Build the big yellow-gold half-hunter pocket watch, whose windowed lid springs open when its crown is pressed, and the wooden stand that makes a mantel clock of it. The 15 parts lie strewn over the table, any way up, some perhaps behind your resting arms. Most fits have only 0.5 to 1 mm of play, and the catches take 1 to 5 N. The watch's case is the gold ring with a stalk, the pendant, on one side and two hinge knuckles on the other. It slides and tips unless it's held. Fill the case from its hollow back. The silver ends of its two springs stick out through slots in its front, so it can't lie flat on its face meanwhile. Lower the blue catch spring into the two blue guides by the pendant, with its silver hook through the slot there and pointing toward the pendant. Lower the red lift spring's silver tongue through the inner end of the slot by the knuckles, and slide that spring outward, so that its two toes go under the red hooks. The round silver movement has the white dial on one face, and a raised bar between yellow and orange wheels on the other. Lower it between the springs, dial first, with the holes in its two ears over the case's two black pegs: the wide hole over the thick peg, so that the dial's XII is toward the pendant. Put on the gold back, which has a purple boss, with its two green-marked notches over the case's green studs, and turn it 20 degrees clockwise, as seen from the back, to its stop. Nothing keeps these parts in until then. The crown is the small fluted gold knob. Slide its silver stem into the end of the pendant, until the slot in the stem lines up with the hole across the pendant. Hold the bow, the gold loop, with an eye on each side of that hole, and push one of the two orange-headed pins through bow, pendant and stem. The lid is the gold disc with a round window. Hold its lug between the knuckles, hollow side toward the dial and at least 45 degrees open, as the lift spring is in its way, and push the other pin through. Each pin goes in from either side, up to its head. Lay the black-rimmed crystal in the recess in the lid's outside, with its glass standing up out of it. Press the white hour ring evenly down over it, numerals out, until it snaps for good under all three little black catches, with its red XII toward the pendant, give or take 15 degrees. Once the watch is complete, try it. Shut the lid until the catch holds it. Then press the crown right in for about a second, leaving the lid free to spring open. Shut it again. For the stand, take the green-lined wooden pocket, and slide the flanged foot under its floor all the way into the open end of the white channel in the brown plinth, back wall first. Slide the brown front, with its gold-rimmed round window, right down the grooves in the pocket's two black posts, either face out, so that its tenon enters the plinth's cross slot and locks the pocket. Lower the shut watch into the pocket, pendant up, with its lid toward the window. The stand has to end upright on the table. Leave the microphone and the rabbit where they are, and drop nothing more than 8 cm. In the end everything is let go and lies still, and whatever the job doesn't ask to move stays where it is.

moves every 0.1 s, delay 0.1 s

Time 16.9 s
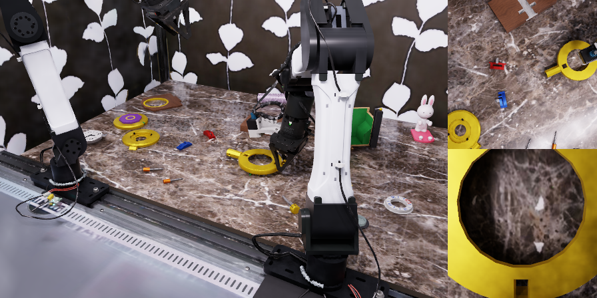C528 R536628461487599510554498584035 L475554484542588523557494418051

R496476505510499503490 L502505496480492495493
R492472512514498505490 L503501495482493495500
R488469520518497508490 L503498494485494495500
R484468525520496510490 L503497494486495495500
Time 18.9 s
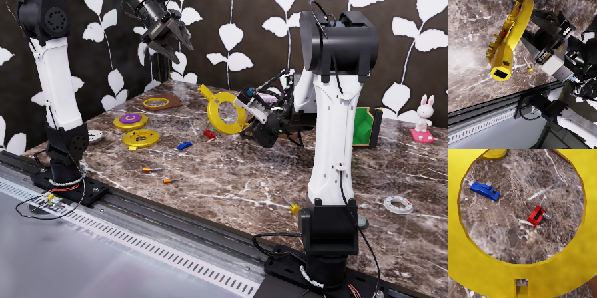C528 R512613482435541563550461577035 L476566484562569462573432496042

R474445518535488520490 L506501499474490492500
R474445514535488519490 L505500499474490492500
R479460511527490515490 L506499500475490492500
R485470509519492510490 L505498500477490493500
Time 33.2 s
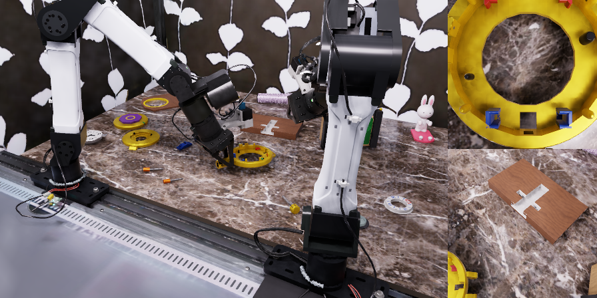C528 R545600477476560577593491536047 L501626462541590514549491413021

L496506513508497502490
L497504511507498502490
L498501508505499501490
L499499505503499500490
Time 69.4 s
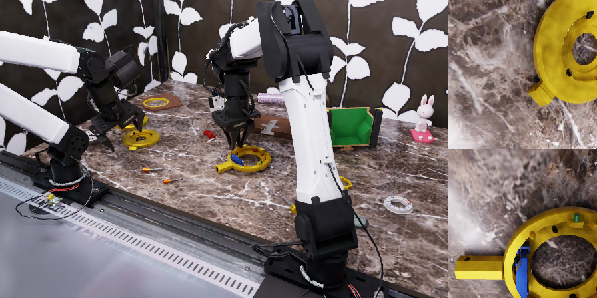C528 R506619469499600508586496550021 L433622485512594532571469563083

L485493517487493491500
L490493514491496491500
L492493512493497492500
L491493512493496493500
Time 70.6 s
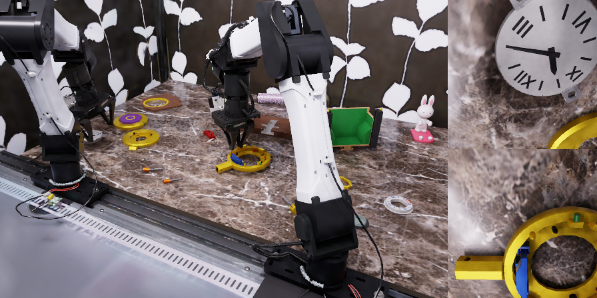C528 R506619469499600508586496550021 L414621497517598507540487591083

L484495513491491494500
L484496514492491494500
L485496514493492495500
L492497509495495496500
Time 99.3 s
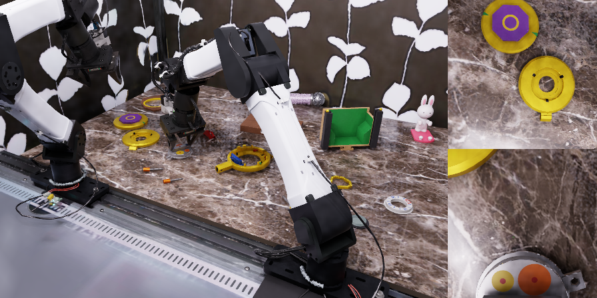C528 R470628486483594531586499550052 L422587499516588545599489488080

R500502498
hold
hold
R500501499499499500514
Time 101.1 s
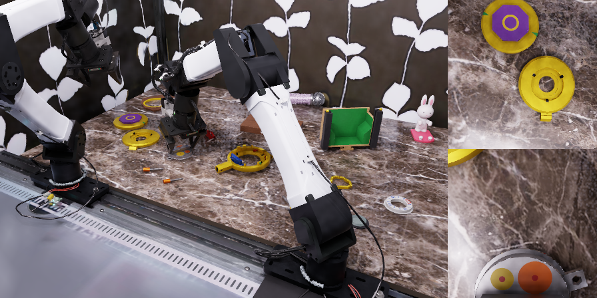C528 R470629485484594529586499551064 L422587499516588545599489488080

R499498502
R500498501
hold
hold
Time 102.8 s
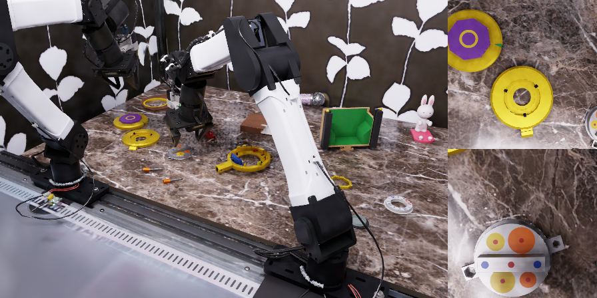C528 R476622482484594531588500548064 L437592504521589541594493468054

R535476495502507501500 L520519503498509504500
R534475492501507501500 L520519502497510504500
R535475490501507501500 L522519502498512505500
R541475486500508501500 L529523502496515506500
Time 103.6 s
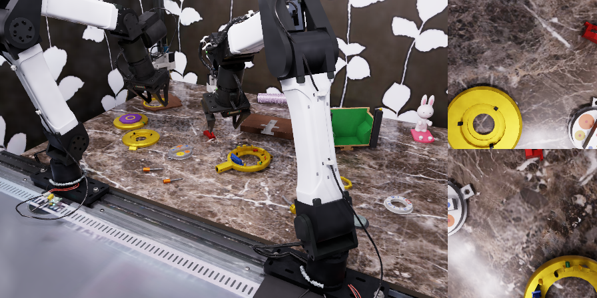C528 R500610479489594533595500532064 L455604506521594528583497444054

R544477482499508500500 L532517505497517505500
R543477483499508500500 L531519503497517505500
R538478486501507501500 L533521502496518506500
R532479490502506501500 L536522502495519506500
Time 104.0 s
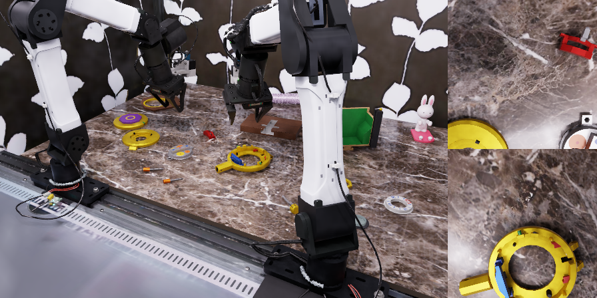C528 R513604476492594533598501522064 L465609509520595522573500432054

R522483492503504501500 L530519500495517505500
R512488493 L526518499495515504500
R506492493 L521516498496512504500
R503494493 L521515499496511504500
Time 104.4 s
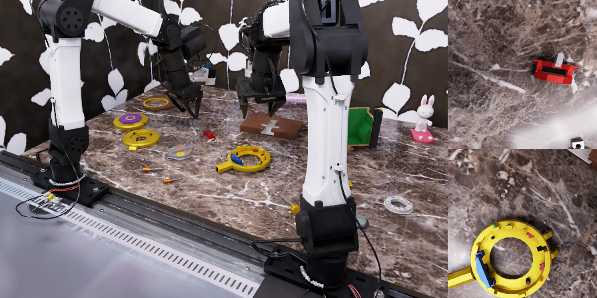C528 R520601476493594535599501517064 L476615511519597517562501422054

R503494493 L513513496495508504500
R503494493 L509512495495507504500
R503493494 L506511494495506504500
R503493496 L507512493495506504500
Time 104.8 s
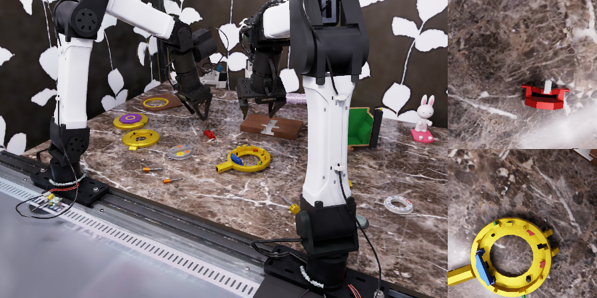C528 R520601475493594534599501517064 L482617513519597515557502418054

R502494498 L506514491495506504500
R502499499 L504513491494506504500
R501502499 L503512492494505504500
R500502500 L504511493495505504500
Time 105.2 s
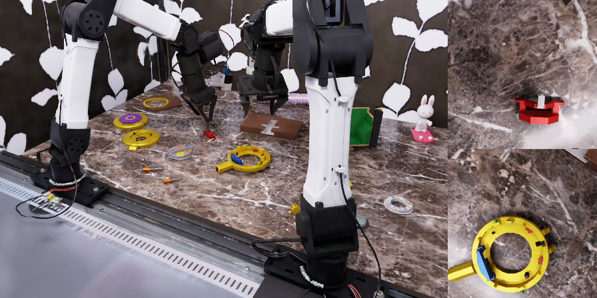C528 R520599474493593536598501517064 L485618514518597514553502415054

L503512492495505504500
L500511490495504504500
L497510490495503504500
L495509490495502504500
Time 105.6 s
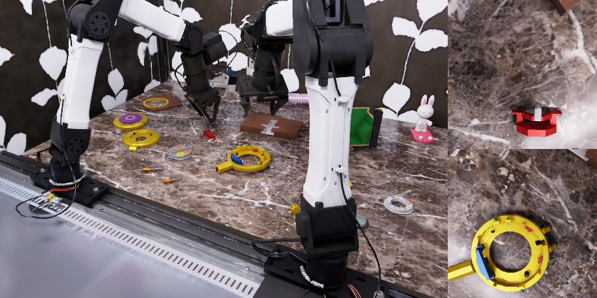C528 R520599474493593536598501517064 L487619514518597513551502414054

L495508490495502503500
L496508490495502503500
L496508490495502503500
L496508491496502503500
L497506494497502502500
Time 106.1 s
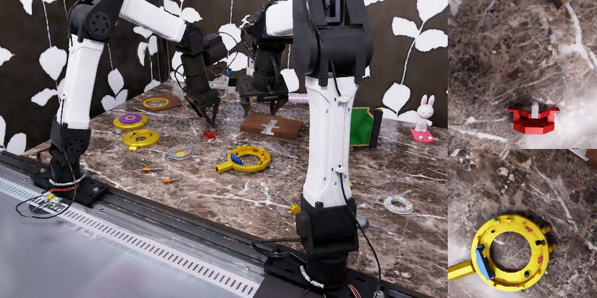C528 R520599474493593536598501517064 L487620513517598511550501414054

L498503496
L498501498
hold
hold
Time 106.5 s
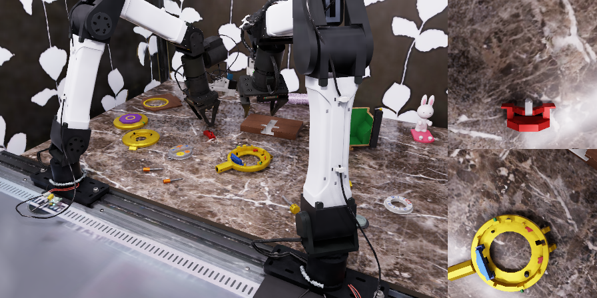C528 R520599474493593536598501517064 L486621512516598509549500413054

hold
L503505503501500499500
L508509505502500497500
L507515505501500497500
L505519503
L502518502500499499500
L502515502500499500500
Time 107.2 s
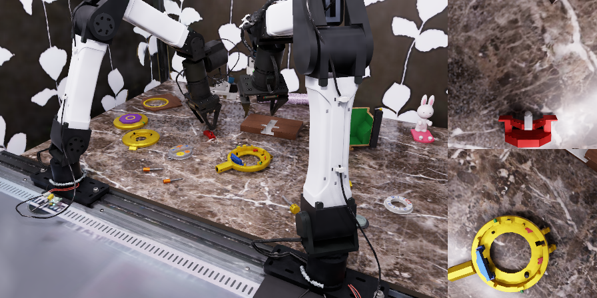C528 R520599474493593536598501517064 L487625512517598509549499413054

L502512502
L501512502
L500512501
L500512500500499500500
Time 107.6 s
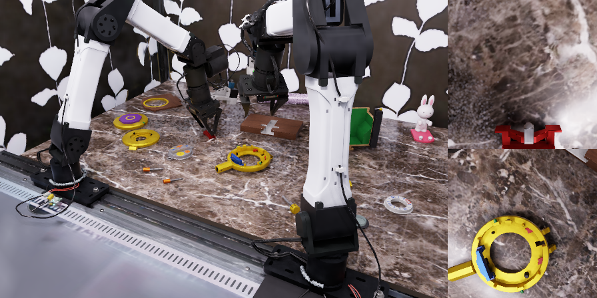C528 R520599474493593536598501517064 L488628512517598508549499413054

L500511500
L501508501
L501505501
L501504501
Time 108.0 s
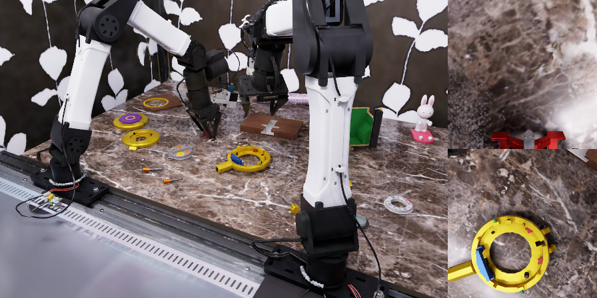C528 R520599474493593536598501517064 L487631512516598508549499413054

L501503501
L500503501
L500503500
L499503500
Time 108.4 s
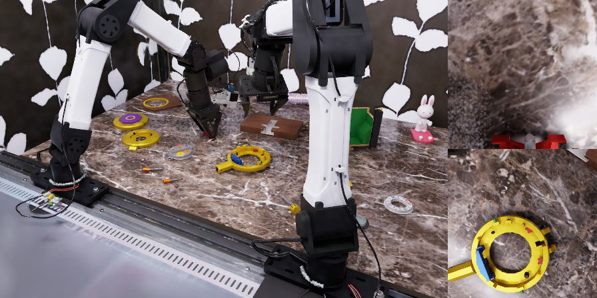C528 R520599474493593536598501517064 L488631512517598508549499413054

hold
hold
hold
hold
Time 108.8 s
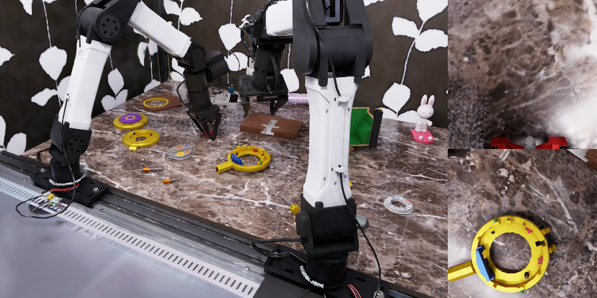C528 R520599474493593536598501517064 L488632512517598508549499413054

L500499500500500501470
L500500500500500501470
L500500500500500501484
L500499500500500501486
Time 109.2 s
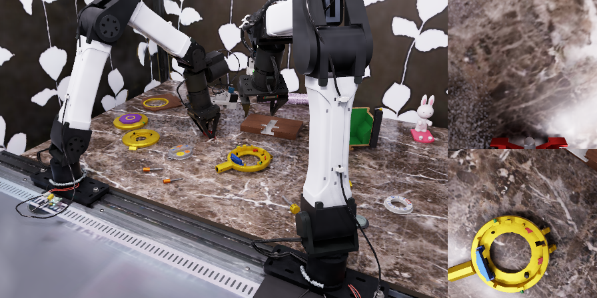C528 R520599474493593536598501517064 L488632512517598508549499413038

L500499500500500500486
L500499500500500500486
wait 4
R502501496499496494465
R504502493498493488465
R500501490498488483481
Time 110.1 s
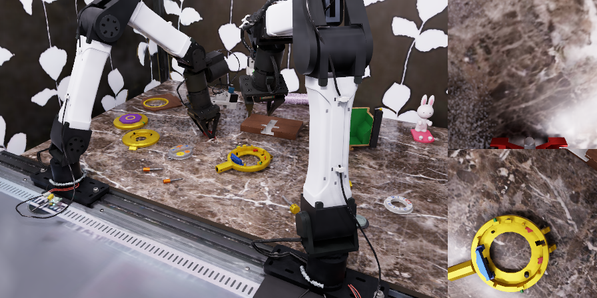C528 R521599474493593535598500518039 L488632512517598508549499413038

R494500488498484480500
R490499486498482478500 L500497500
R491499486498482477500 L500494500
R494499487498483477500 L501487501502500498490
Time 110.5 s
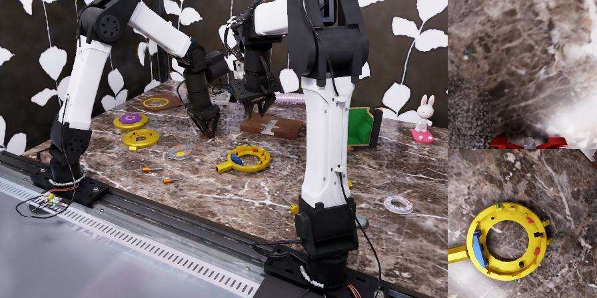C528 R517599470503594534593485533029 L487632512516598508549499413038

R496498487498483476500 L502480502504500495490
R496498488498483476500 L500475489498496496490
R496497488498482476500 L496470475491492498490
R496497488498482476500 L500469465485489499490
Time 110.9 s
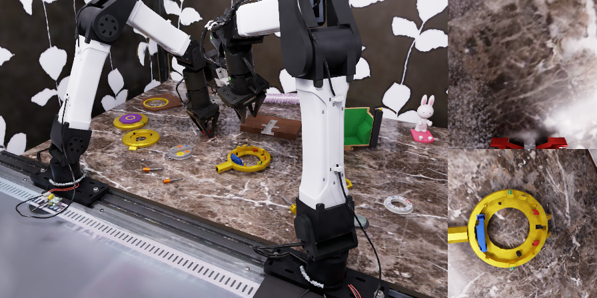C528 R513599467515593534582469549029 L486630511515599507551498414038

R496497487498482476500 L507470460481488499490
R496496487499483476500 L512470460480487499490
R495496488499483476500 L513472458478487499490
R495496488499483476500 L511476457477487501490
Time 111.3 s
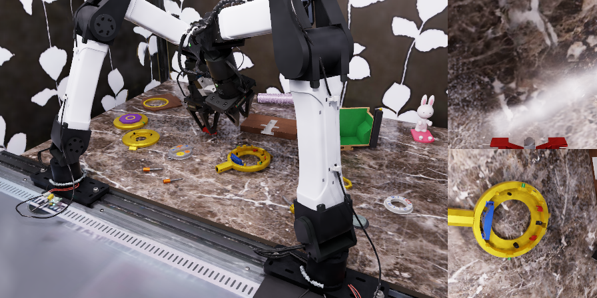C528 R509598463526589537564455563029 L489622500515599492560485421038

R496496488498483475500 L510480456476487502490
R496495488499482475500 L509484455475487503490
R496494488499482475500 L509485454474486503490
R496494488499482475500 L510484455474486503490
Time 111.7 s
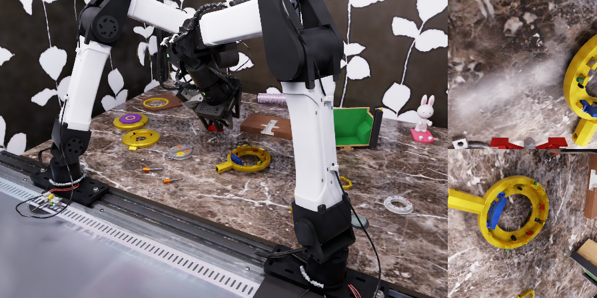C528 R504597460536584541542446573029 L493616489515596475568471433037

R496496488498482475500 L511481456475486502490
R497497487498483474500 L513480457475487502490
R497496487498482474500 L513480457475487502490
R497496487499483474500 L513481459475487502490
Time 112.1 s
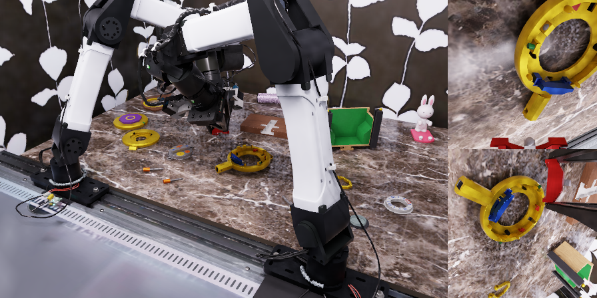C528 R499596457543577548518441579029 L496612477517589457577461449037

R499496488499484476500 L512482462476488502490
R502498490499487478500 L510484469480490501490
R505500492498491483500 L508487473483492501490
R507502493498494486500 L506489477486493501490
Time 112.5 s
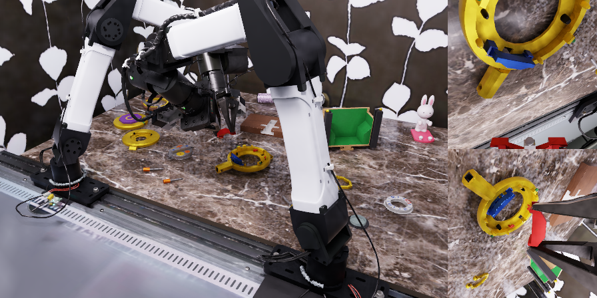C528 R495595454546570555497440580029 L500608467520580443582454465037

R507503493498496489500 L504491479487495501490
R506503493499496490500 L502493481489496501490
R506504492499497491500 L500494483490497501490
R506504493498497491500 L500495484491497501490
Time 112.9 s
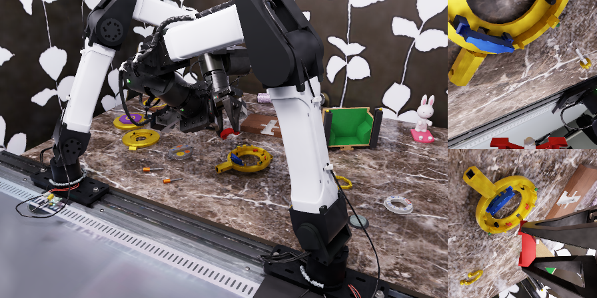C528 R495595453547568556493440580029 L502606462522575437584453473037

R506504493499497491500 L500495485491497500490
R506503494499497491500 L500495485491497500490
R506503494499497492500 L500495487493498499490
R507503494499498492500 L501494491495499499490
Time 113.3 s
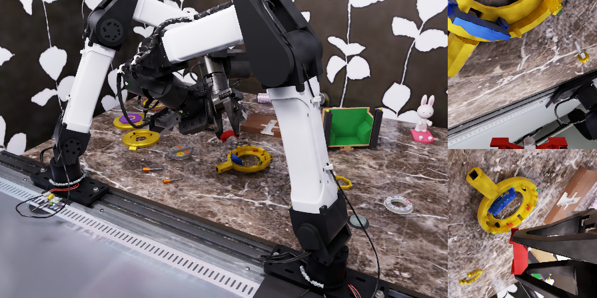C528 R494595453547568556491440580029 L502606459522572434586453478037

R507503495499498492500 L500494493496499498490
R507503495499498492500 L500494495496499498490
R507503495499498492500 L500494495496499498490
R507502495499498493500 L499495495497500498490
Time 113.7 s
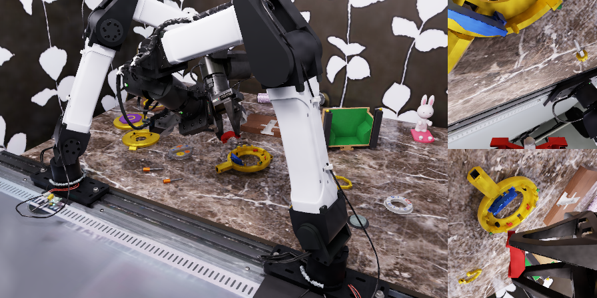C528 R494596453548567556489441580029 L502606458522571433586453479037

R505501497499499495500 L499495496498500498490
R503499499 L499496498
L500495499
L500495500
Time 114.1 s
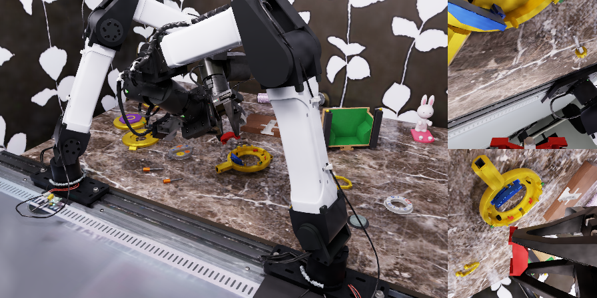C528 R496596452551565556485442580029 L502606457522569431586453481037

L500495500
L500497500
hold
hold
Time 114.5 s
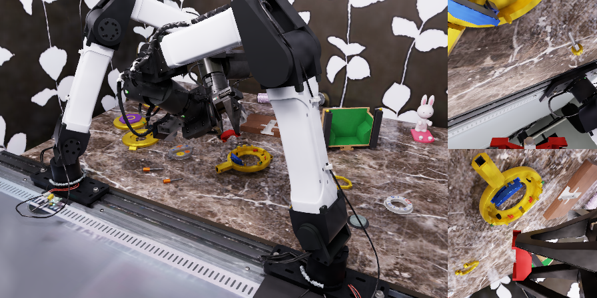C528 R496596451551565556485442580029 L502605457523569431585451480037

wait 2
R499503506501499502500
R498505512502498503500
R504509514501500502500
R509512513
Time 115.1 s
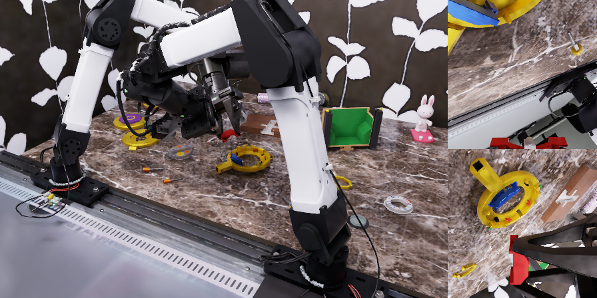C528 R495597453550565558484442580029 L502605457523569431585451480037

R512511511
R512512510
R509509509
R507507508
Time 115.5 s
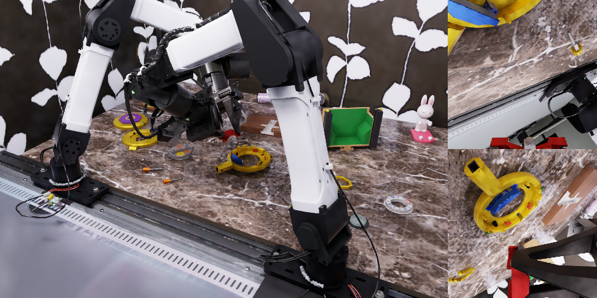C528 R498600455551565557483443580029 L502605457523569431585451480037

R507505507501502502500
R507505507501502502500
R509506506
R510508506
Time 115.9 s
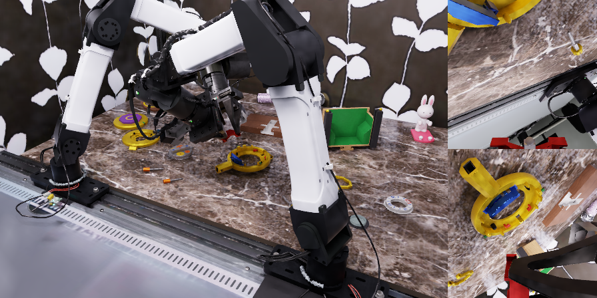C528 R499601457551565557484443580029 L502605457523569431585451480037

R508506504
R505503504
R503501503
R503501503
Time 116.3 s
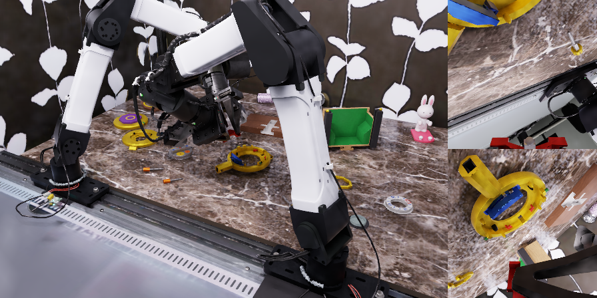C528 R501603457551565556483443581029 L502605457523569431585451480037

R504501502
R504501502
R504500501
R502498501
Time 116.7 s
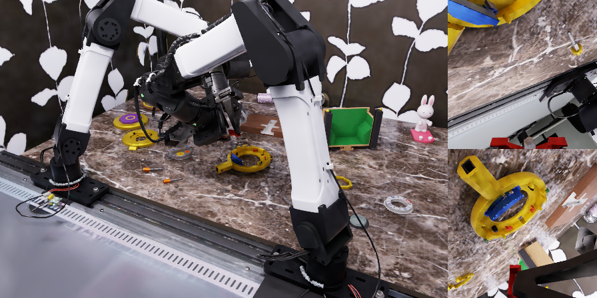C528 R501604458552565556484443581029 L502605457523569431585451480037

R500497501
R499496500
R499497500
R500497499
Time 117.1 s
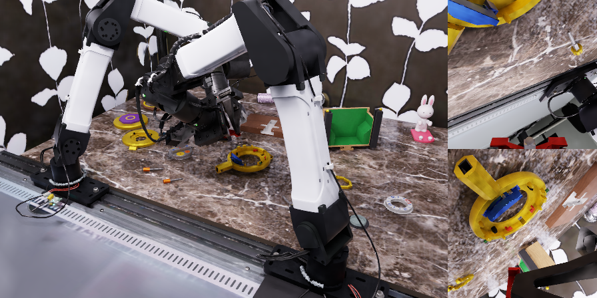C528 R502604458551565556485442580029 L502605457523569431585451480037

hold
hold
hold
hold
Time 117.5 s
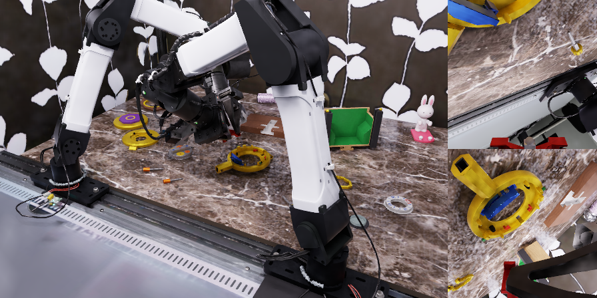C528 R502603458551565557486442580029 L502605457523569431585451480037

hold
R500501500499501499472
R500501500499501499472
R500500500500501499488
R500500501500500499488
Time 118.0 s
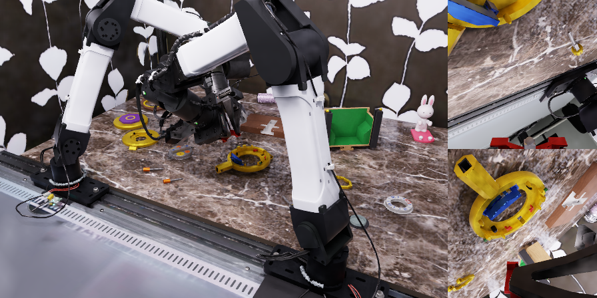C528 R502603458551565556486442580013 L502605457523569431585451480037

R500500501500500499488
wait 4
L500500501499500500518
L500500501500500500518
L500500501500500500514
hold
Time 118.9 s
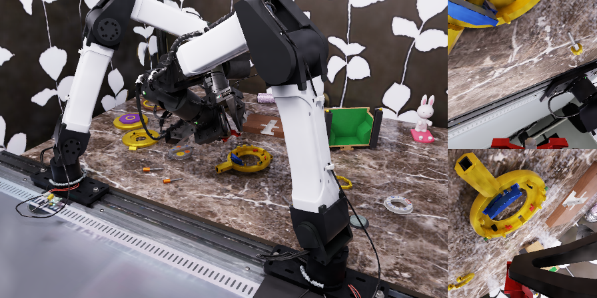C528 R502603458551565556485443581013 L502605457523569431585451480054

hold
hold
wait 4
L500499502500499500500
L499498504
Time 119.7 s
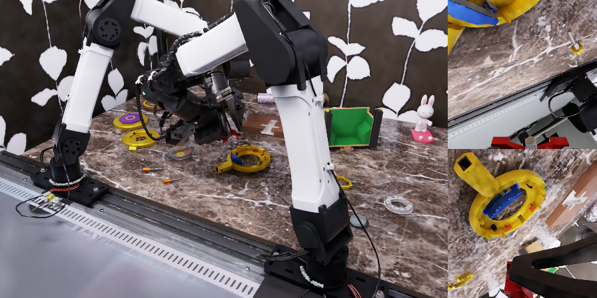C528 R502603458551565556485442580013 L502605457523569431585451480054

R508502489498506505490 L498494507500497499500
R516504477497511509490 L497491510501496498500
R526503467496514511490 L497488513501495497500
R534500458495515513490 L496485513502495496500
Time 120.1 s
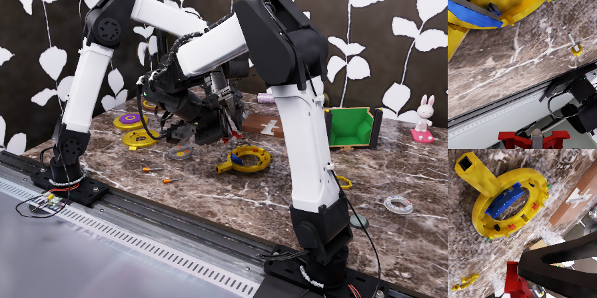C528 R503604456552567554491442581013 L501605458524569431585451481054

R534495459496514513490 L496483511502496495500
R529494465496513513490 L498484510506497493487
R524498471496511512490 L501488511510497492487
R522501474495510510490 L503492512513498491493
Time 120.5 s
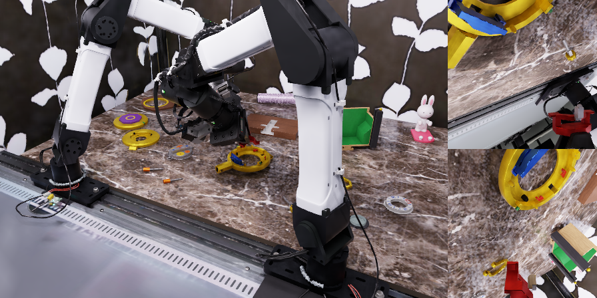C528 R513602447551572547507443582013 L501603462528569434585450483045

R522502474495509510490 L506495515515498491500
R527500475495512513490 L506498513519499490500
R532499475496514516490 L505501509523500489500
R535498477496517517490 L503501506526500488500
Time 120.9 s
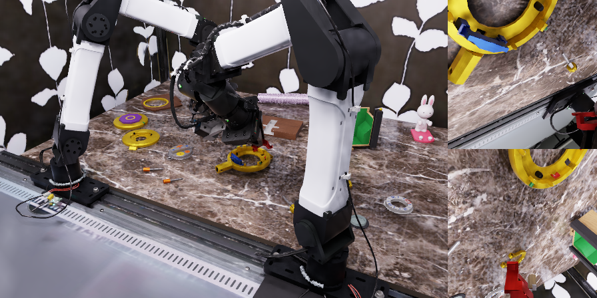C528 R521601443549578540521445581013 L501604465532576443582448477042

R534498478497517518490 L506500506528501486500
R529500486498516519490 L509500508529501485500
R527501492498515520490 L511500512529500485500
R524500502499515520490 L511500512529499485500
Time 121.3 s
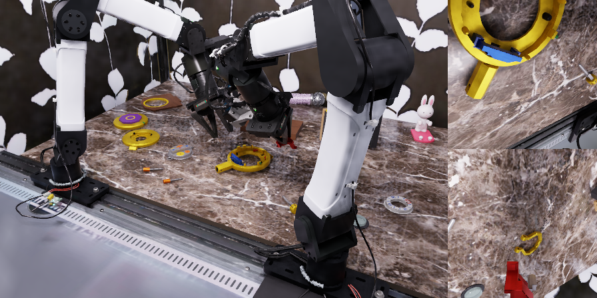C528 R534599440544584531545449574013 L498608463536584460577449461042

R521500510501514521490 L511499512529499484500
R516496514503512517490 L512497513529499483500
R513493515504510512490 L514495513529499482500
R503495511503504508490 L515493514530499482500
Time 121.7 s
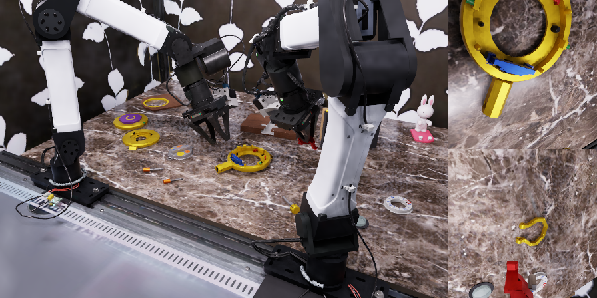C528 R546598442538590523565456562013 L497612463541589480571455446042

R497499505501501506490 L516492513530500481500
R493500502501499506490 L516490513530500481500
R493499502501499505490 L516488514530500480500
R493499502501499505490 L516486514530500479500
